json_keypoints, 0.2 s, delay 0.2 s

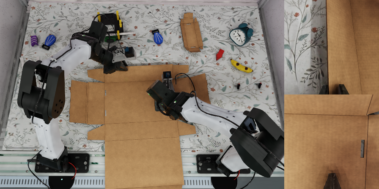R 258 -89 17, 44 4 -90, 8 -100 0, 0. L 385 77 48, -1 -65 -76, -100 -2 3, 13. Camera -6 11 867, 31 -1 -95, 1 -100 1
{"right": {"points": [205.3, -93.8, 124.8, 256.8, -79.3, 16.9, 258.4, -99.2, 16.8]}, "left": {"points": [385.9, 155.5, 138.8, 368.2, 76.6, 48.6, 401.4, 77.3, 47.5]}}

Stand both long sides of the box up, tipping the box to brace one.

{"right": {"points": [204.2, -94.5, 123.6, 254.6, -80.4, 15.1, 256.1, -100.4, 15.1]}, "left": {"points": [384.5, 152.2, 141.0, 374.3, 72.6, 51.2, 394.3, 72.5, 51.3]}}
